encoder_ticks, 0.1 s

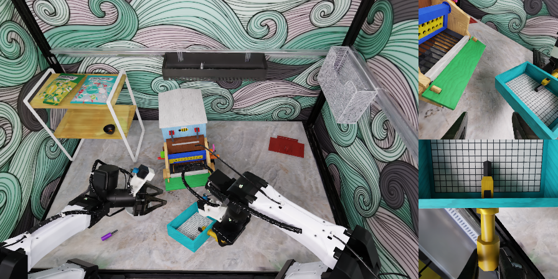R joints 49 78 66 -78 -19 -2, 103 -106 163, -22 22 -95, 74 -60 -31, 22. L joints -14 69 30 -2 54 12, 239 98 160, 22 -90 -38, -87 -36 35, 51. Camera -124 -68 885, 65 1 -76, 1 -100 0
2601,2935,2796,1163,1835,2025,22,1887,2830,2391,2029,2664,2183,51

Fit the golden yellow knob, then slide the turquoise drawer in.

2692,2974,2855,1105,1894,2260,0,1923,2843,2379,2049,2677,2358,51
